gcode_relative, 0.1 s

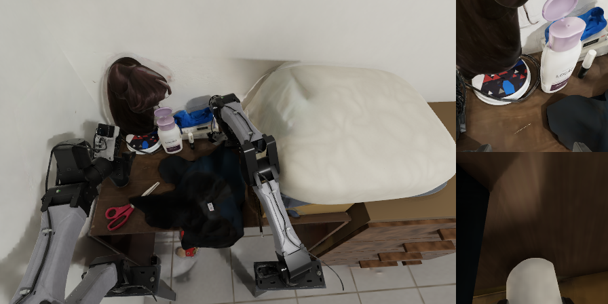R 467 -138 37, 1 -39 -92, 98 -20 10, 34. L 319 240 229, 82 -21 -53, -26 -97 -1, 56. Camera -95 -48 849, 55 -3 -83, -4 -100 1

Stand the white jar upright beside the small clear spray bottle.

T1 G91 G1 X2.3 Y0.7 Z0.7 A0.2 B0.3 C1.5 S23.9
